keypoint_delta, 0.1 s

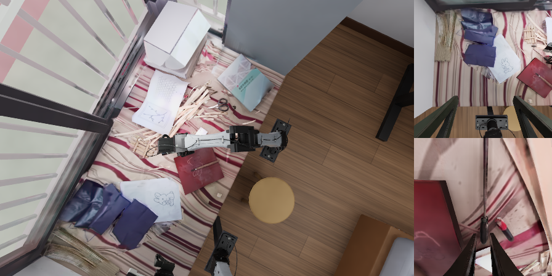R -102 1114 37, 0 100 1, -34 -1 94, 23. L -191 813 -407, -44 87 24, 47 -1 88, 92. Camera 1127, 0 100 7, 100 0 0

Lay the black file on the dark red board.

R500500500493500521507500479 L500500500
